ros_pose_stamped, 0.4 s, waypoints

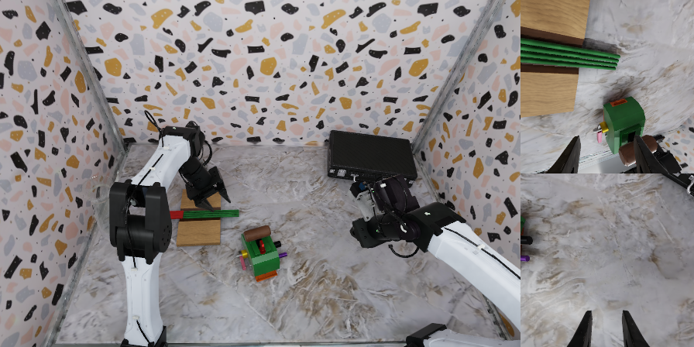R 275 -192 170, 47 18 -87, 38 -93 2, 28. L 390 174 122, -8 -44 -90, 33 -86 39, 51. Camera -136 88 848, 66 -4 -75, -2 -100 3
right_pose: {position: {x: 0.2750, y: -0.1920, z: 0.1698}, orientation: {x: -0.947, y: -0.189, z: -0.256, w: 0.042}}
right_gripper: {position: 0.0278}
left_pose: {position: {x: 0.3898, y: 0.1737, z: 0.1225}, orientation: {x: 0.961, y: 0.156, z: -0.078, w: 0.215}}
left_gripper: {position: 0.0509}

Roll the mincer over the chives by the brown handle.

right_pose: {position: {x: 0.2761, y: -0.1889, z: 0.1743}, orientation: {x: -0.943, y: -0.195, z: -0.266, w: 0.048}}
right_gripper: {position: 0.0286}
left_pose: {position: {x: 0.3585, y: 0.1335, z: 0.1644}, orientation: {x: 0.961, y: -0.169, z: -0.006, w: 0.221}}
left_gripper: {position: 0.0521}
